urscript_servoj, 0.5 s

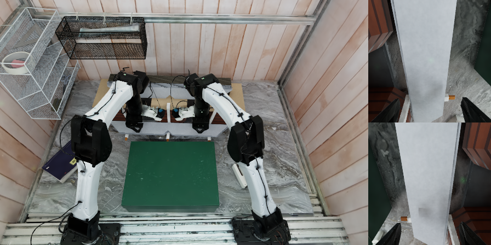R joints 27 136 131 -85 0 -61, 410 -100 102, 0 0 -100, 100 -6 0, 74. L joints -18 132 124 -83 1 75, 420 162 103, -2 1 -100, -100 6 2, 74. Camera -123 -11 898, 56 -2 -83, -2 -100 1
servoj([0.4795, 2.3788, 2.2880, -1.4823, 0.0066, -1.0610]) # right
rq_move(48) # right
servoj([-0.3170, 2.3026, 2.1602, -1.4507, 0.0128, 1.3052]) # left
rq_move(47) # left

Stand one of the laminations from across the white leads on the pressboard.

servoj([0.4890, 2.3576, 2.2003, -1.4041, 0.0117, -1.0350]) # right
servoj([-0.3085, 2.2974, 2.0979, -1.3851, 0.0106, 1.3305]) # left
rq_move(49) # left
